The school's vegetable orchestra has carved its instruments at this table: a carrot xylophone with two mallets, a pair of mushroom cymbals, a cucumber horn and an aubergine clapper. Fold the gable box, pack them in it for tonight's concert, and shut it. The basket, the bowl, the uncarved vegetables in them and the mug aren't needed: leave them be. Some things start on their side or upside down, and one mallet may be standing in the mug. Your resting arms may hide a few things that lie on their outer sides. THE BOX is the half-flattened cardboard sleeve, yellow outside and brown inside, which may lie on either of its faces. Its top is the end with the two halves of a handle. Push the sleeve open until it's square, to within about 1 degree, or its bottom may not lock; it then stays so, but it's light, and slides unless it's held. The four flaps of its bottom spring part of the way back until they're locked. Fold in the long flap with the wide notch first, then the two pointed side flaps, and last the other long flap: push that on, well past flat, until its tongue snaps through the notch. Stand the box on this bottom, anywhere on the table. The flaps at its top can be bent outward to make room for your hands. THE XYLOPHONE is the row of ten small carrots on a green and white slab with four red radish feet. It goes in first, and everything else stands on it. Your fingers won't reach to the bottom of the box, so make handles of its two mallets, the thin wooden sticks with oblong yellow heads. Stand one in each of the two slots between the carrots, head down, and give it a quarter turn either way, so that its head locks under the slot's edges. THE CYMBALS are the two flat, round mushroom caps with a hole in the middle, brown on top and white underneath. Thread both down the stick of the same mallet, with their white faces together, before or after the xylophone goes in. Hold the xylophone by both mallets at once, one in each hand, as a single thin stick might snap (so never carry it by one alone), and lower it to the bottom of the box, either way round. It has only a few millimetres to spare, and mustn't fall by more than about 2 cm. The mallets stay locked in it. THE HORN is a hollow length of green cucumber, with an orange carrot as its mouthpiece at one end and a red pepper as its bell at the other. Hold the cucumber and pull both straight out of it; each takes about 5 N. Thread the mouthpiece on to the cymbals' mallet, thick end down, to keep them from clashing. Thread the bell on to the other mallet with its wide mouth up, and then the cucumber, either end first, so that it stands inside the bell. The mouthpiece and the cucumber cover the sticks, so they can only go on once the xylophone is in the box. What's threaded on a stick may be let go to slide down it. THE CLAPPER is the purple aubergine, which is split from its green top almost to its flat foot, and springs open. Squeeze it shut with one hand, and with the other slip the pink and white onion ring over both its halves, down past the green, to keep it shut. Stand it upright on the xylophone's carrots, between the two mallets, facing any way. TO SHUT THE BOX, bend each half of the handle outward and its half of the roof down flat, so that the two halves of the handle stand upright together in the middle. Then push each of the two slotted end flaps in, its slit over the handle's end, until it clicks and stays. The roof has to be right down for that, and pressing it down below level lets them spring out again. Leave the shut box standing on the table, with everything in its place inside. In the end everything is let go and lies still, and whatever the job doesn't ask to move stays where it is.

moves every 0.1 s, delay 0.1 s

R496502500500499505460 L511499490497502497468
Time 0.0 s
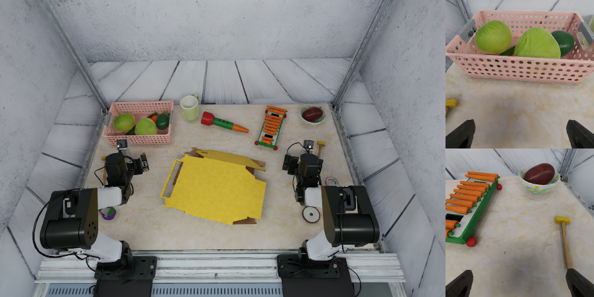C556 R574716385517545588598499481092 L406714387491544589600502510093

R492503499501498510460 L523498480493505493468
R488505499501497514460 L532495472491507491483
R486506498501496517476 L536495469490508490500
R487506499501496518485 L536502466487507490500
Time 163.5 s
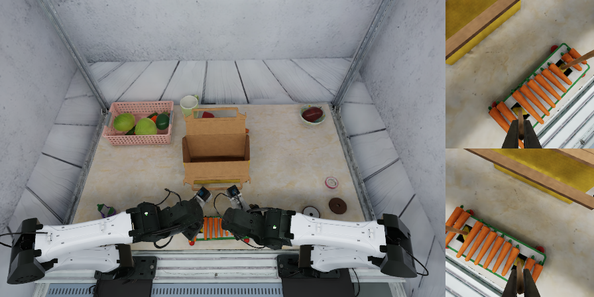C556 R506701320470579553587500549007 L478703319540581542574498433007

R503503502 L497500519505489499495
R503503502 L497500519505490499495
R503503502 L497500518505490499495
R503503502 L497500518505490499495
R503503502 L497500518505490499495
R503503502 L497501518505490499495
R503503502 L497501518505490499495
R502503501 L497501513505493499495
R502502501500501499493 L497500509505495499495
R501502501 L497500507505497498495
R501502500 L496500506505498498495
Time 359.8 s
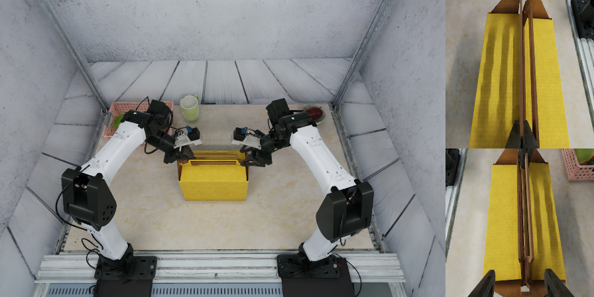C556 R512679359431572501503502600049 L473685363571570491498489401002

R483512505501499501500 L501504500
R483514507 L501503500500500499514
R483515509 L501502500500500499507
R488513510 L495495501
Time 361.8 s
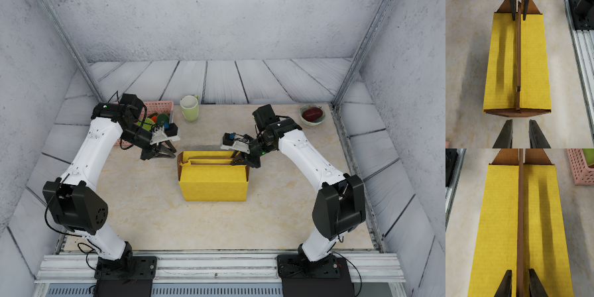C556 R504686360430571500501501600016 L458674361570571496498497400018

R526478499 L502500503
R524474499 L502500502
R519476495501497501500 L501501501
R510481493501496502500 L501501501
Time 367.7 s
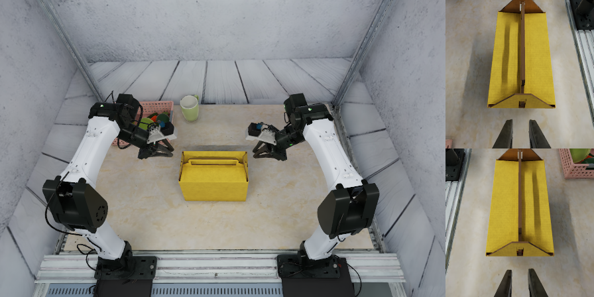C556 R522674359430571501502501600017 L455675362572570497498498400018

hold
hold
hold
hold
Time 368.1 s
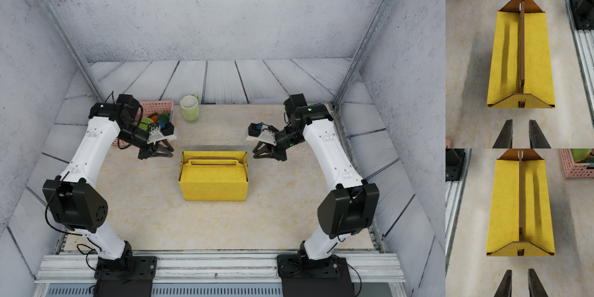C556 R523674359430571501502501600017 L455675362572570497498498400018

hold
hold
hold
hold
R512496501500508500540 L487496501500491500540
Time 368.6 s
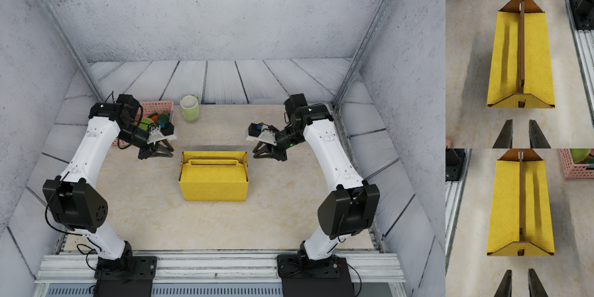C556 R523674359430571501502500600017 L455675362572570497498498400018

R525492502500516500540 L475491501500483500540
R523492502500515500539 L477490501501484500539
R524490505501517500519 L477482501504483501518
R522493506500517499510 L479482501504484501509
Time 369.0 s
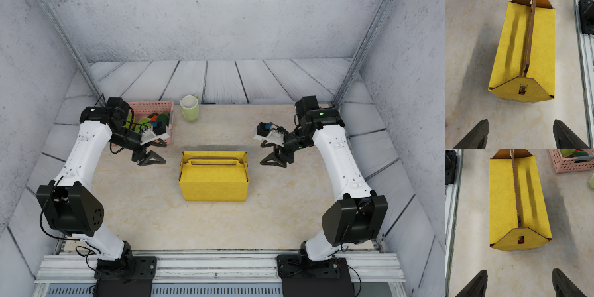C556 R528671358430571509513501599069 L449675362572570504511494401070

R523496507499518499500 L477486501503484501500
R518497508500514499500 L481489503503487502500
R515497507500512499500 L485491503503489502500
R514498507500510499500 L487492502503491503500
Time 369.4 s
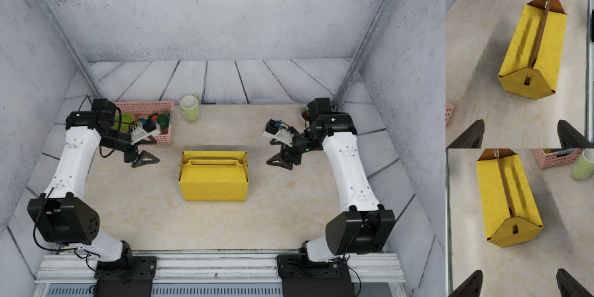C556 R534669358432571518526501596073 L444672362571569513524494403074

R515499507500510499500 L485492502503490503500
R514498507500510498500 L485492502504491503500
R513498506500509498500 L486492502504491503500
R512498506500509499500 L487492502504492504500
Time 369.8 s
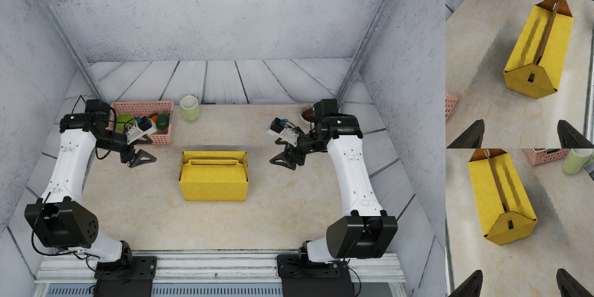C556 R537668358433571523534501594073 L441671362570569518531493405074

R513498507500509499500 L487492502504492504500
R511499506501508499500 L488493502504493504500
R508500506501505499500 L490494502504494504500
R506500506501504498500 L493495502503496504500
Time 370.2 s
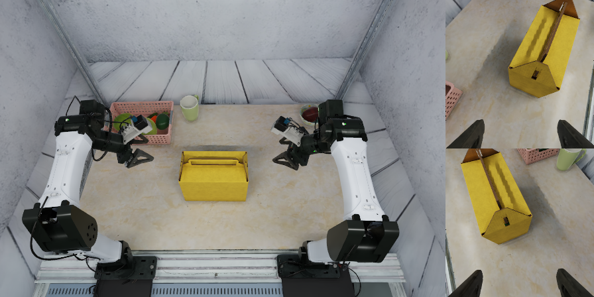C556 R540667358435571528541502591073 L438670362569569523538493408074

R505501507501503498500 L494496502503497504500
R504501507501503498500 L495496501504498504500
R504500507 L495496501504498504500
R504500507 L496495501504498503500
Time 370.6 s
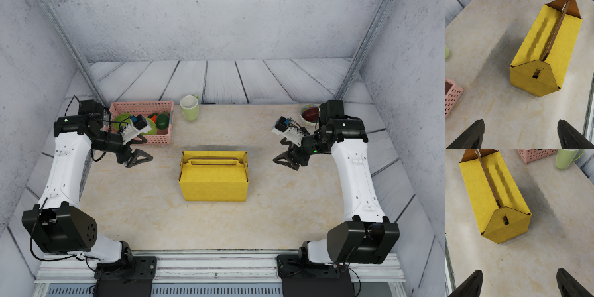C556 R540667358436571528542502591073 L438670362568569524539493408074

R503500506 L497497501503499502500
R502500505 L498499501
R502499503 L499501501
R501499502
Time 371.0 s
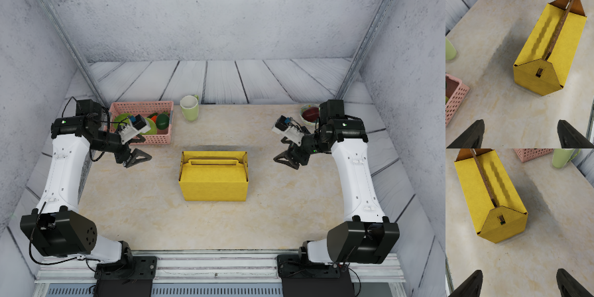C556 R541668359437572530543501590073 L437669362566570527541497409074

hold
hold
hold
hold
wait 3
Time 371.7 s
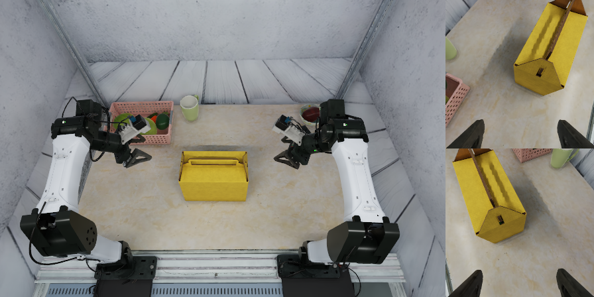C556 R541667359437572531544500590073 L437669363566570527541498409074

hold
hold
hold
hold
hold
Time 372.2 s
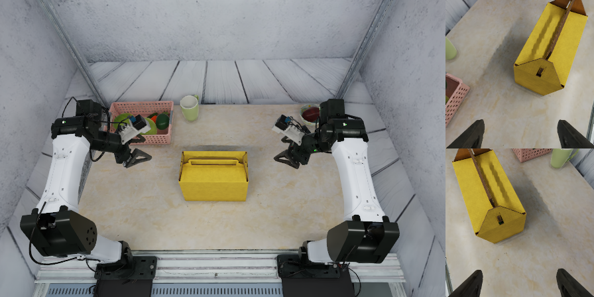C556 R541667360437572530544500590073 L437669363566570527541498409074

hold
hold
hold
hold
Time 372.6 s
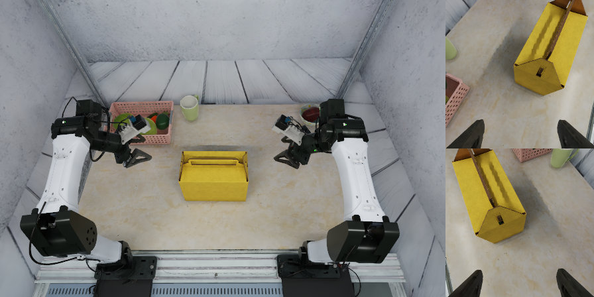C556 R541667360437572530544500590073 L437669363566570527541498409074

done
